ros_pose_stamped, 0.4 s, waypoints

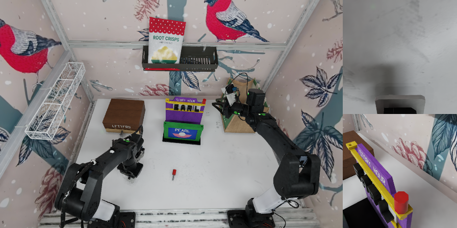R 458 -176 284, 63 71 -31, 75 -66 0, 29. L 192 237 53, -10 5 -99, -40 -92 0, 23. Camera -128 72 919, 63 -3 -78, -2 -100 2
right_pose: {position: {x: 0.4577, y: -0.1757, z: 0.2840}, orientation: {x: -0.740, y: -0.331, z: -0.533, w: 0.241}}
right_gripper: {position: 0.0293}
left_pose: {position: {x: 0.1924, y: 0.2365, z: 0.0532}, orientation: {x: -0.977, y: 0.204, z: 0.051, w: 0.013}}
left_gripper: {position: 0.0232}

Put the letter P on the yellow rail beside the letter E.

right_pose: {position: {x: 0.4576, y: -0.1755, z: 0.2839}, orientation: {x: -0.740, y: -0.331, z: -0.533, w: 0.241}}
right_gripper: {position: 0.0298}
left_pose: {position: {x: 0.2238, y: 0.2156, z: 0.1087}, orientation: {x: -0.977, y: 0.170, z: -0.130, w: -0.002}}
left_gripper: {position: 0.0000}
